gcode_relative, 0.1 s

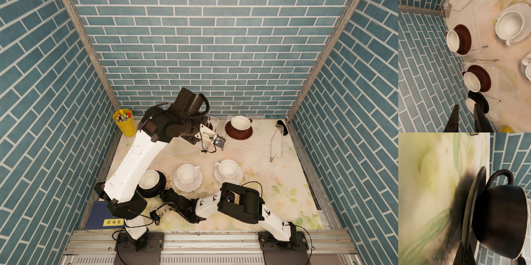R 213 242 28, 60 71 -38, 24 29 93, 4. L 297 32 409, 55 -46 -70, -54 44 -72, 18. Camera -132 57 892, 65 -1 -76, -1 -100 0

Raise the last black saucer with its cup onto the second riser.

T1 G91 G1 X0.4 Y1.3 Z13.9 A3.4 B-1.5 C-0.5 S0.0
T2 G91 G1 X0.0 Y0.0 Z0.0 A0.0 B0.0 C0.0 S18.2
